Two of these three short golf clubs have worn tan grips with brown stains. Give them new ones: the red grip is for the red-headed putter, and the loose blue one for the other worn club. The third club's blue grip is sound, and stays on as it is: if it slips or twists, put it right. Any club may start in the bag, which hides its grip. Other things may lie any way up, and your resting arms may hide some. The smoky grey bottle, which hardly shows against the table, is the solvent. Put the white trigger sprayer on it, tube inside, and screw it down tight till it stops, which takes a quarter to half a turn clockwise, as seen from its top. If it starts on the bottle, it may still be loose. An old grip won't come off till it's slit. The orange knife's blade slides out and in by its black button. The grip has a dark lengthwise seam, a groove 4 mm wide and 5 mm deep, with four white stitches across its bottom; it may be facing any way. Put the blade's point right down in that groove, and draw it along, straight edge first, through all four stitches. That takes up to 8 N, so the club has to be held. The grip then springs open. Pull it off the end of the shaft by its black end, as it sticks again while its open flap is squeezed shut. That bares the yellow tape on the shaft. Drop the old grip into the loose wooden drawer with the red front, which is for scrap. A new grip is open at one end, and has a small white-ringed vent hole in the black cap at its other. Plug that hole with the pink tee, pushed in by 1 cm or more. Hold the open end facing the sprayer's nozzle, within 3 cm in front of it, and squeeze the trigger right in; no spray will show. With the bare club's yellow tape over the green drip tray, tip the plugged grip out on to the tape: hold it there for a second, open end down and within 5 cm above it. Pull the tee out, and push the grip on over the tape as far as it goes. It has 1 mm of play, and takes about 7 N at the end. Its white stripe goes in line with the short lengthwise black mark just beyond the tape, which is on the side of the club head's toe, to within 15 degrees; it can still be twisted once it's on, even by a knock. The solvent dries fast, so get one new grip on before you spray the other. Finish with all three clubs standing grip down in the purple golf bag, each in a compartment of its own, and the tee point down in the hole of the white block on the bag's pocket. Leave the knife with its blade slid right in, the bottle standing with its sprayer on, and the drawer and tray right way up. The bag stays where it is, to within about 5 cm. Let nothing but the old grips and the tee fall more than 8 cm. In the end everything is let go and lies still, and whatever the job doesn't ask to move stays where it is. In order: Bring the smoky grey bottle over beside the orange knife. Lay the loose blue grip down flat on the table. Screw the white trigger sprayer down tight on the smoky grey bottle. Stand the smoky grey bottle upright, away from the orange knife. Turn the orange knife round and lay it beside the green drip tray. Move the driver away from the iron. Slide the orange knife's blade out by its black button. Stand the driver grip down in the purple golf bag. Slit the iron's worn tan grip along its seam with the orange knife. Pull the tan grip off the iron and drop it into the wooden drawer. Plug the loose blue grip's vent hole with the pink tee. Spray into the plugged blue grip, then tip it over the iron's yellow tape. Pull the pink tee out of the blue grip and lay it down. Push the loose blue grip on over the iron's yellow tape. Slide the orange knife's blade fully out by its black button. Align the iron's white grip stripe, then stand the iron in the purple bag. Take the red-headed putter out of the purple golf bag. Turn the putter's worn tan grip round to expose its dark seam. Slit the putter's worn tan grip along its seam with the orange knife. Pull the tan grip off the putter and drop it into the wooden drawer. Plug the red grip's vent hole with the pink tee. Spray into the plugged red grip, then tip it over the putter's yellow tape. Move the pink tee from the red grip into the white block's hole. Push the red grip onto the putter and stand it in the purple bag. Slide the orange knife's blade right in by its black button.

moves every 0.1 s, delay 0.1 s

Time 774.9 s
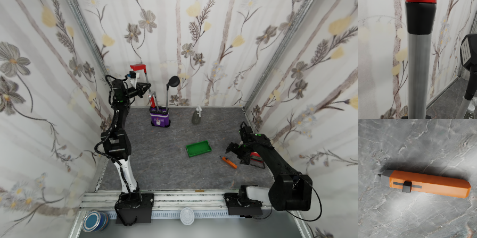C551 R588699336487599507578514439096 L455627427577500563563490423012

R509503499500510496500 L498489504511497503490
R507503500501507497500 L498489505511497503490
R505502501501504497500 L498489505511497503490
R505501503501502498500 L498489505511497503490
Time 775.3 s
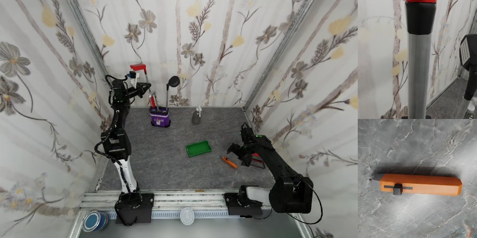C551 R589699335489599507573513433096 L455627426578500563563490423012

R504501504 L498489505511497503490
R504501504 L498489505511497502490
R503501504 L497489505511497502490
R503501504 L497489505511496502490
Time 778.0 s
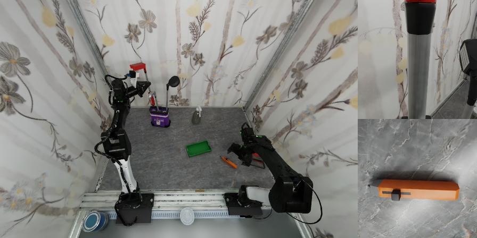C551 R590700336491599508573512433096 L455624427577496564564499423012

L498500503
L498501503
L498501503
L498509503500500501490
L498517504499501502490
L498525504499502502490
L498531503499503503490
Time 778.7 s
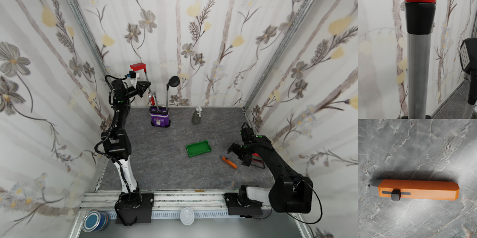C551 R590700336491599508573512433096 L455626427577496564564499423012

L498534502499503502490
L499534501501503502490
L499534500502502502490
L499535500503502501490
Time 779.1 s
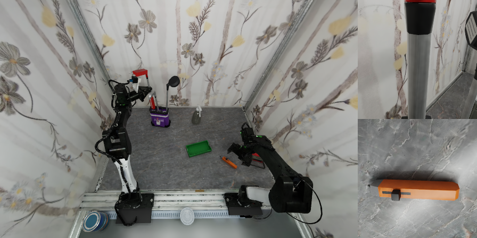C551 R590700336491599508573512433096 L455638428578499562562497422012

L499538500504501501490
L499540501504501501490
L499528501504501501490
L498527501505501501490
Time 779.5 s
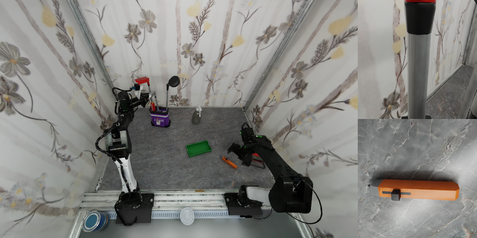C551 R590700336491599508573512433096 L455652428578500562562495422012

L498529499505501502490
L499524499505501502490
L499525500504501501490
L499522500504501501490
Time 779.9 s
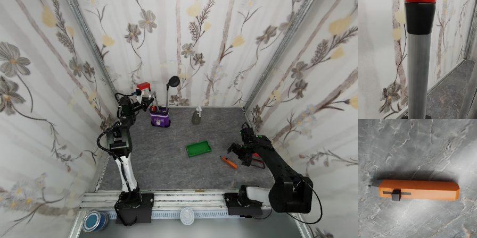C551 R590699336491599508573512433096 L455660428579500562562497422012

L498520499504501501490
L498519499503501501490
L499518499
L499517499
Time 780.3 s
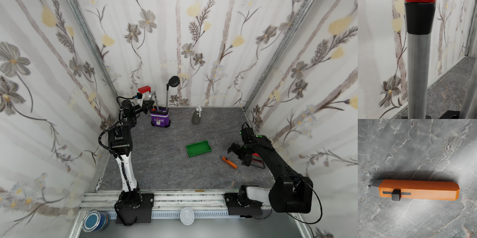C551 R590699336491599508573512433096 L455666428579499562562498421012

L499516499
L499516499
L499513498
L499511498
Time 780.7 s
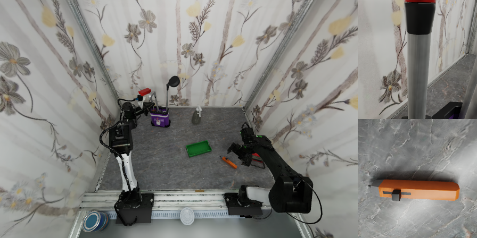C551 R590699336491599508573512433096 L455670428579499562562498421012

L499509499
L499509499
R500515499 L499510499
R501527499 L498509499
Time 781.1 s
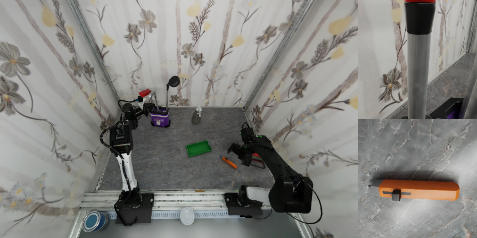C551 R590700336491599508573512433096 L455672428579498562562499421012

R501536498 L499508499
R501533498500501500500 L499507499
R501526502 L499506498
R501521504 L498506498
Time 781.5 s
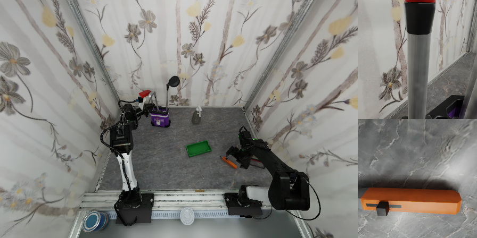C551 R590709335491599506573511432096 L455673428579498562562499421012

R501520503 L499506498
R501518501 L499505499
R501515500 L499505499
R501513500 L498505499
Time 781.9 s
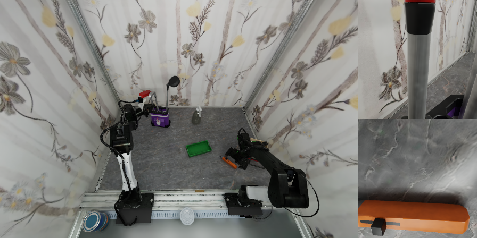C551 R590714336491599508573512432096 L455673428579498562562499421012

R501513499 L499505499
R501514498 L499505499
R500514497 L500505499
R500511497 L499503499
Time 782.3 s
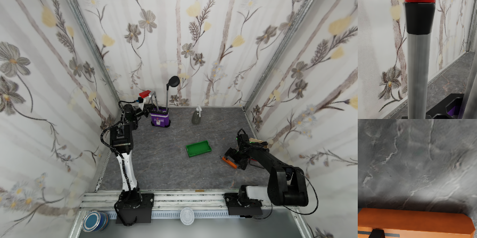C551 R590716336491599508573512433096 L455674428579498562562499421012

R500508497 L499503499
R500506497 L500503499
R500505496 L500502499
R500504496 L500502499
